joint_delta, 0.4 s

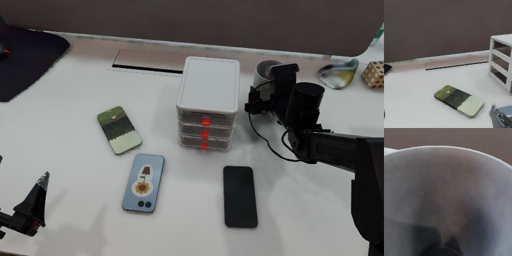R joints 9 134 84 35 -10 -4, 625 -175 63, 90 32 -29, 33 -94 0, 79. L joints 0 0 1 4 10 3, 247 273 178, 98 -18 3, -18 -98 -4, 87. Camera 74 -48 601, 58 8 -81, 14 -99 0

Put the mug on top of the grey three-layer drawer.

R500500497515500502474
